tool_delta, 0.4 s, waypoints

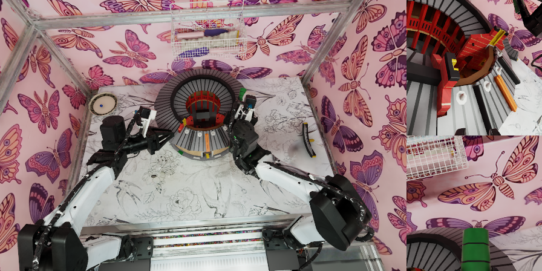R 127 587 423, 15 2 99, 98 14 -15, 21. L -126 636 320, 84 30 44, 53 -51 -67, 16. Camera 869, -1 90 44, 100 1 0

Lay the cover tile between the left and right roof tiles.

R466435465515491491479 L497501501490505500499
